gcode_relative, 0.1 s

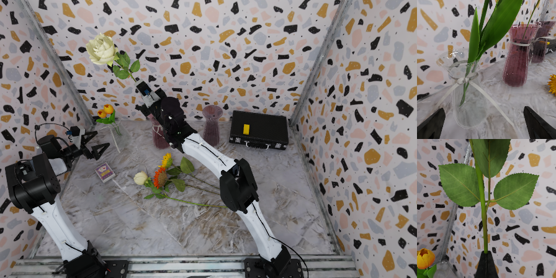R 502 165 424, 71 64 29, 57 -76 31, 1. L 501 406 143, 73 -68 -9, -68 -73 0, 97. Camera -132 -60 888, 65 -2 -76, -1 -100 2

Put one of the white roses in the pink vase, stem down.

T1 G91 G1 X2.6 Y1.1 Z-12.9 A-0.2 B0.3 C0.0 S0.0
T2 G91 G1 X0.0 Y0.0 Z0.0 A0.0 B0.0 C0.0 S98.3
